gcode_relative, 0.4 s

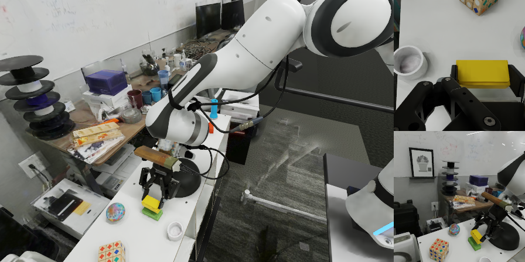R 629 242 59, 2 68 -73, 100 -3 -1, 64. Camera 356 477 633, 33 -70 -63, -90 -43 0

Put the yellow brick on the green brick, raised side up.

G91 G1 X0.2 Y0.5 Z0.3 A0.0 B-0.2 C-0.1 S48.1
